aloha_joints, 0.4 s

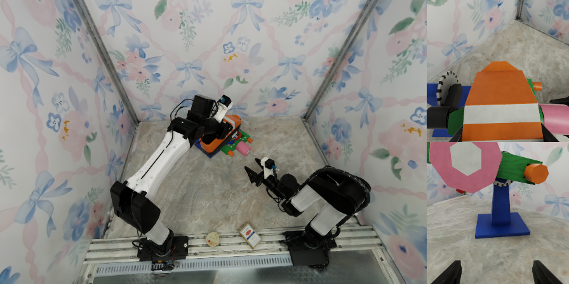R joints 35 98 10 88 -1 0, 300 -93 145, 81 59 -1, 59 -81 -1, 66. L joints -31 91 96 -40 13 9, 378 40 339, 57 -60 -56, -72 -69 0, 58. Camera -123 113 859, 62 -3 -78, -5 -100 1
[-0.533, 1.593, 1.680, -0.700, 0.221, 0.151, 0.62, 0.606, 1.708, 0.173, 1.531, -0.018, 0.001, 0.71]

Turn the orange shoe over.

[-0.538, 1.603, 1.730, -0.702, 0.243, 0.156, 0.19, 0.602, 1.706, 0.173, 1.543, -0.027, -0.001, 0.71]
